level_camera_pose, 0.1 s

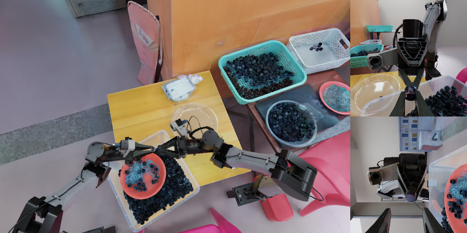R -49 759 183, -100 0 -10, 0 100 1, 44. L -94 766 184, 99 -3 10, 10 -2 -99, 15. Camera 966, 0 92 39, 100 0 0
R488690296400500490500600501044 L477691296599497510510498401015

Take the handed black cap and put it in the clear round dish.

R485691296400500490500600500045 L477691296599497510510498401010
